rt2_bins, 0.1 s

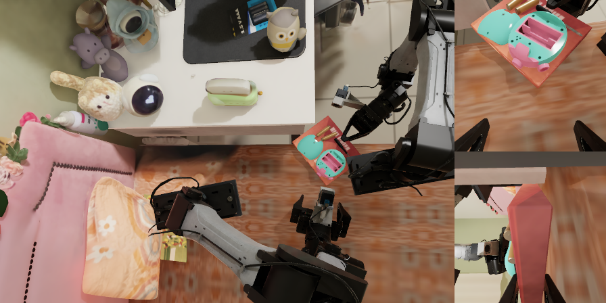R 106 -168 11, -50 87 1, -2 0 -100, 27. L -55 -63 35, 63 -25 -73, -39 -92 -1, 95. Camera -2 2 905, 15 18 -97, -18 -96 -21

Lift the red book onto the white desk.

0 128 128 128 129 128 128 242 128 128 128 128 128 128 0
